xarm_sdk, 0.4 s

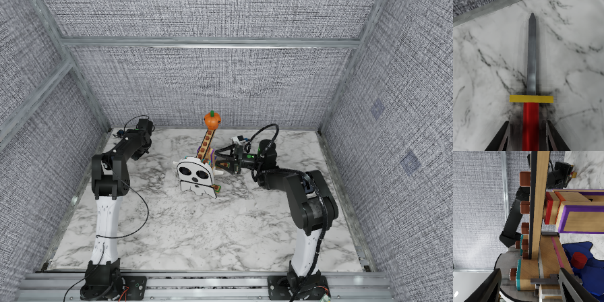R 390 -35 206, 13 99 0, 2 0 -100, 62. L 567 385 15, 29 55 -78, 88 -48 -1, 38. Camera -128 -60 869, 64 -1 -77, 0 -100 1
right.set_servo_cartesian([390.4, -35.3, 206.3, -89.8, -1.1, -7.4])
right.set_gripper_position(562)
left.set_servo_cartesian([566.6, 384.9, 14.7, -179.2, -38.7, 61.0])
left.set_gripper_position(347)

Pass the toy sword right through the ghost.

right.set_servo_cartesian([390.3, -35.2, 206.3, -89.7, -1.2, -7.4])
right.set_gripper_position(568)
left.set_servo_cartesian([568.2, 383.7, 17.0, -180.2, -38.6, 61.1])
left.set_gripper_position(0)
